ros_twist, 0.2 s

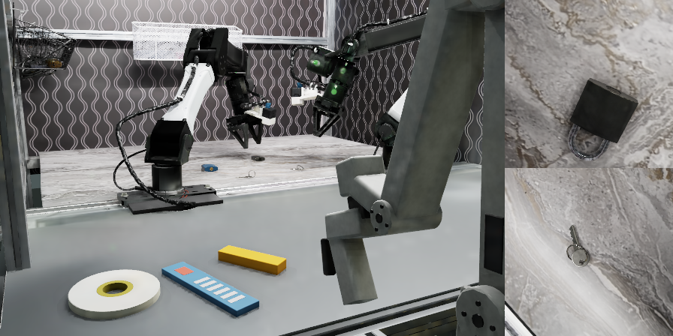R 131 -151 106, 13 37 -92, 70 -69 -18, 37. L 338 -44 55, -16 -21 -96, -44 89 -12, 59. Camera -944 541 271, 89 -41 -21, -42 -91 0

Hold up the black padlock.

right_twist: {linear: {x: 0.000, y: 0.000, z: 0.000}, angular: {x: 0.00, y: 0.00, z: 0.00}}
right_gripper: {position: 0.036}
left_twist: {linear: {x: 0.000, y: 0.000, z: 0.000}, angular: {x: -0.01, y: -0.01, z: -0.01}}
left_gripper: {position: 0.058}
